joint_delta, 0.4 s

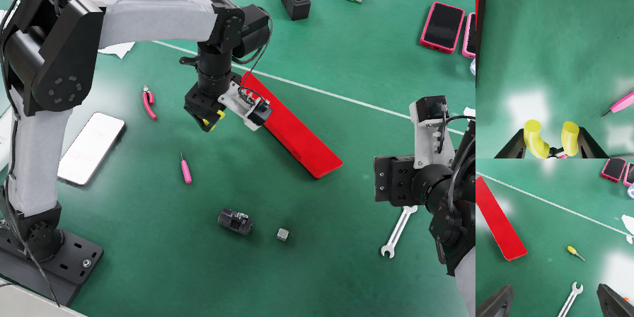R joints 6 61 42 -23 -10 -18, 315 -221 172, 70 26 -66, 43 -90 10, 86. L joints -26 119 92 -66 0 69, 343 128 60, -5 3 -100, -99 9 5, 52. Camera -72 -96 696, 47 19 -86, 40 -92 2

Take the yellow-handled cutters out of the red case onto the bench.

R595636313944453402499 L533492401625504583459
